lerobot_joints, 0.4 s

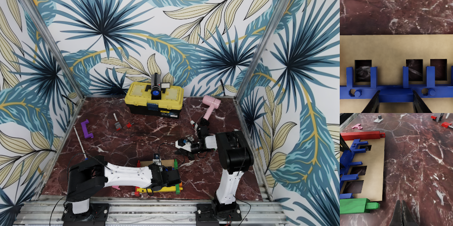R joints 8 109 47 -14 -59 -75, 287 -119 30, -1 87 -50, 100 1 0, 0. L joints -75 110 67 -42 -27 -78, 160 -15 28, 44 4 -90, 6 -100 -1, 43. Camera -109 -63 898, 62 -1 -79, 0 -100 2
{"right_j1.pos": 7.7, "right_j2.pos": 109.2, "right_j3.pos": 46.8, "right_j4.pos": -14.0, "right_j5.pos": -58.9, "right_j6.pos": -75.5, "right_grip.pos": 0, "left_j1.pos": -75.3, "left_j2.pos": 109.9, "left_j3.pos": 66.9, "left_j4.pos": -41.9, "left_j5.pos": -26.6, "left_j6.pos": -78.4, "left_grip.pos": 48}

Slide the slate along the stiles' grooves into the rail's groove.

{"right_j1.pos": 7.7, "right_j2.pos": 109.2, "right_j3.pos": 46.8, "right_j4.pos": -13.8, "right_j5.pos": -58.6, "right_j6.pos": -75.5, "right_grip.pos": 0, "left_j1.pos": -75.6, "left_j2.pos": 108.9, "left_j3.pos": 65.7, "left_j4.pos": -41.8, "left_j5.pos": -25.6, "left_j6.pos": -77.8, "left_grip.pos": 35}
